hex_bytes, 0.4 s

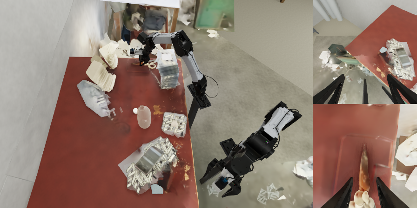R -124 1033 1007, -45 89 -7, -13 1 99, 54. L 234 801 108, -53 72 -45, -65 1 76, 94. Camera 1079, 0 85 52, 100 0 0

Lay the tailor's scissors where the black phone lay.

7F48058048008008006E3800800800800800800009
